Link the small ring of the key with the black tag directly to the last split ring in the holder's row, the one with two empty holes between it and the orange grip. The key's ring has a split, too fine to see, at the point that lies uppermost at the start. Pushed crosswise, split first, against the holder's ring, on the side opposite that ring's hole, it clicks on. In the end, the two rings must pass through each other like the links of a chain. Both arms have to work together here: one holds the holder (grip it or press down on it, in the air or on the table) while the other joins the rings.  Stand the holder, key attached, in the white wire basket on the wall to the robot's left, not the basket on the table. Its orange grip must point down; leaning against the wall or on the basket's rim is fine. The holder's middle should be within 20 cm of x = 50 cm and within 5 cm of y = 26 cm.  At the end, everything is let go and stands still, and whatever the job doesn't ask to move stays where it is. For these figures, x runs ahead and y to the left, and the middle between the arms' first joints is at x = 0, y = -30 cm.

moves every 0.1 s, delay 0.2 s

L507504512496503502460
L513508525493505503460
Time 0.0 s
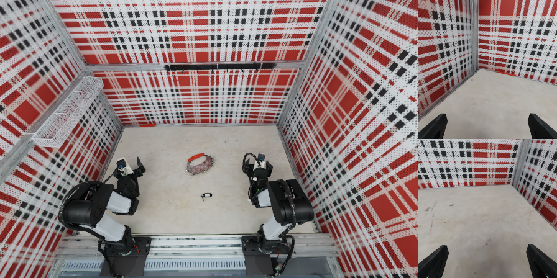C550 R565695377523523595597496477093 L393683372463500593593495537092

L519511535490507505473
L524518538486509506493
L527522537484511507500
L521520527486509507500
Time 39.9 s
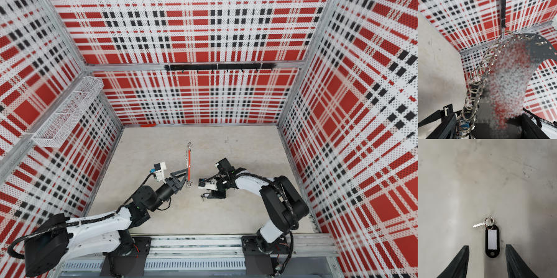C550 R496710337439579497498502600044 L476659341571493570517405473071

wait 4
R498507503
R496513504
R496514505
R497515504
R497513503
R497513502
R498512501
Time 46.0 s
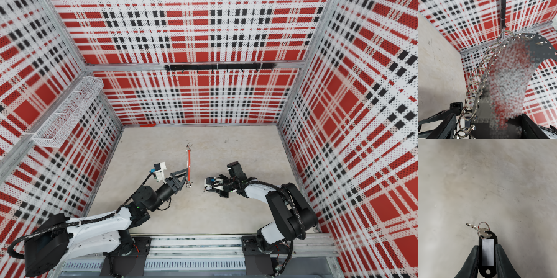C550 R497704343420558515506483598021 L476659341571493570517405473071

R492420525527494518490
R493415527530494518490
R493424522526494516490
R494418523530494517490
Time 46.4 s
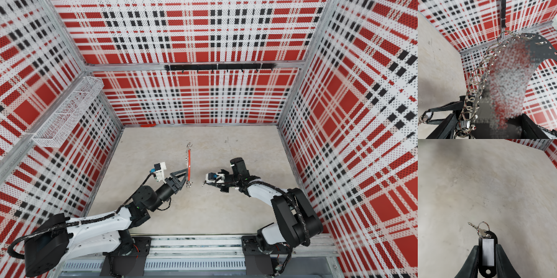C550 R498694349416549523509471595021 L476659341571493570517405473071

R495414523532494517490
R496422518528494515490
R497413520531494516490
R496426511526493513490
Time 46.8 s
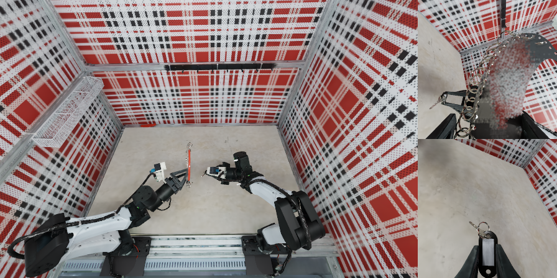C550 R498683357414539531512456589021 L476659341571493570517405473071

R497418515530493514490
R497428509526493512490
R499416514531492512490
R499428508526492510490
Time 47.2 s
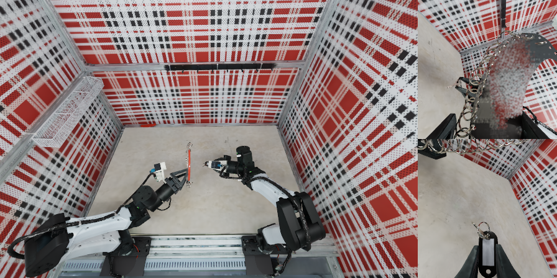C550 R498673362412530536515445582021 L476659341571493570517405473071

R500418513530492509490
R501417515530489503490
R501428511526489502490
R502427510526488498490
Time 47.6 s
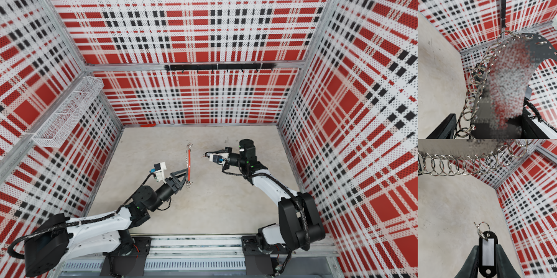C550 R498659369410521538515433572021 L476659341571493570517405473071

R499438502522485493490
R497438503522483488490
R494449492517483487490
R492467481512484488490
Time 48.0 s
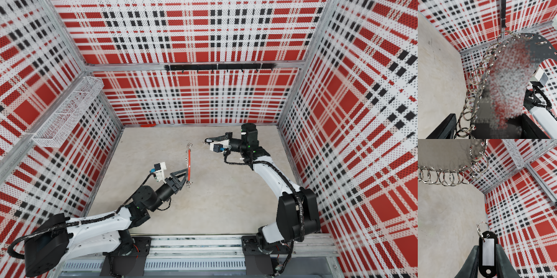C550 R498643377409522535504419559021 L476659341571493570517405473071

R492482475506486489490
R491486477504487492490
R491482480505489494490
R493478483506491496490
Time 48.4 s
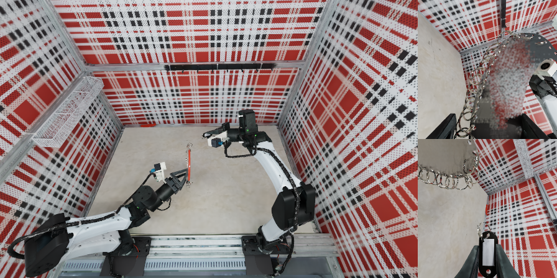C550 R495640375410535526485418555021 L476659341571493570517405473071

R493476484507492497490
R494475486507492498490
R496475489507494500490
R498475491507495502490
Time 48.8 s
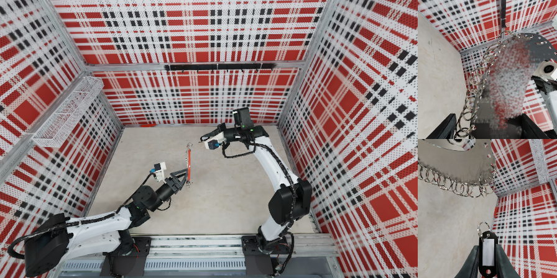C550 R493641372412543520474421555021 L476659341571493570517405473071

R499474492507496504490
R499472494508496506490
R498470495509497507490
R498469495509497507490
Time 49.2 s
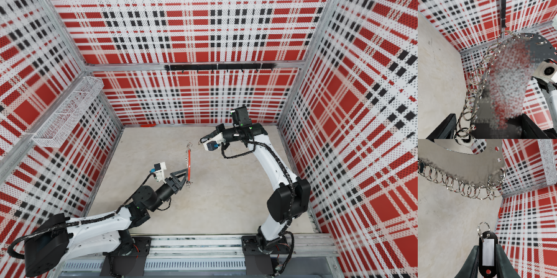C550 R493642371413546519471422556021 L476659341571493570517405473071

R498470495508497507490
R498472494507497506490
R499478493505497505490
R500485494503498503490
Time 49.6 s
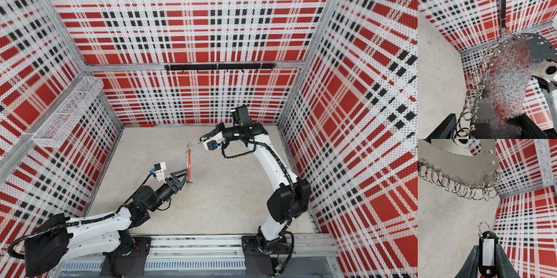C550 R492638371412543520472419552021 L476659341571493570517405473071

R501493497
R501500500
R501503501
R500504501
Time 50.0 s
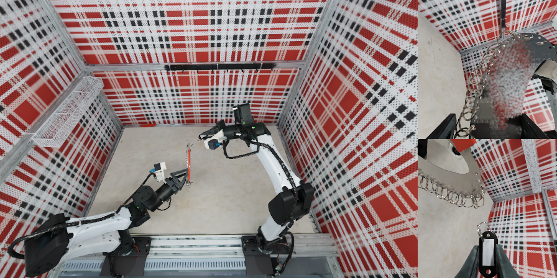C550 R492634370410539519474416548021 L476659341571493570517405473071

R500504501
R501504501
R501504501
R500504501
R500504500
R500504501
R501504501
R497506500499500500490
R494507499500499500490
R492508499500498500490
R490508497
R489507496500497500490
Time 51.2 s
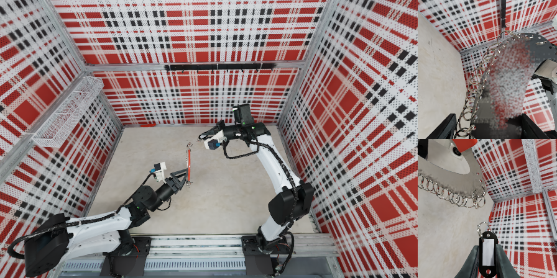C550 R492635369410540518473417549021 L476659341571493570517405473071

R490507497
R492505498
R492505498500498500490
R494505499
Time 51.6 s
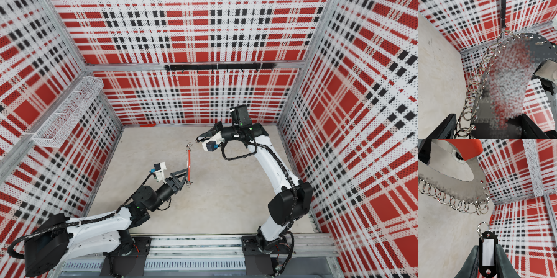C550 R489635368410539516472417548021 L476659341571493570517405473071

R495505500
R496505500
R496505500
R496505500
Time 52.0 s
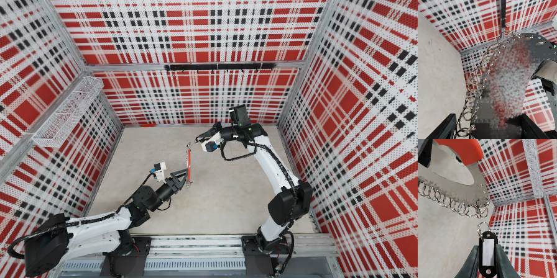C550 R489635367409539515472416547021 L476659341571493570517405473071

R496505500
R497505501
R498505502
R499504502
R499503502
R499503502
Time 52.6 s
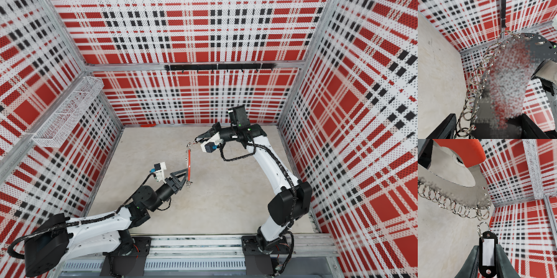C550 R488636367409539515472416547021 L476659341571493570517405473071

R500502501
hold
hold
hold
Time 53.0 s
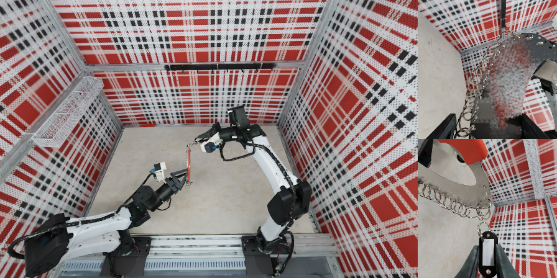C550 R488636367409539515472417547021 L476659341571493570517405473071

R499500499
R498500498
R496500497500499500490
R496500497
R496499497
R496499496500499500490
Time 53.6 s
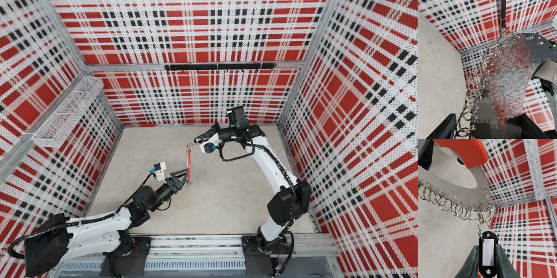C550 R487637367409539514471417547021 L476659341571493570517405473071

R495499495500498500490
R494499493
R493499492500497500490
R493499491500496500490
